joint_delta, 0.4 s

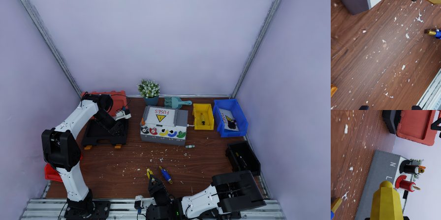R joints 99 87 27 19 67 -60, 109 -2 104, 86 43 -26, 17 25 95, 26. L joints -9 111 100 -88 32 35, 313 167 164, -20 -50 -84, -61 -61 51, 38. Camera -117 -69 877, 64 1 -77, 0 -100 -1

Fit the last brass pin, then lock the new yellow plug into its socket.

R500500500501500500489 L574542542522464792499
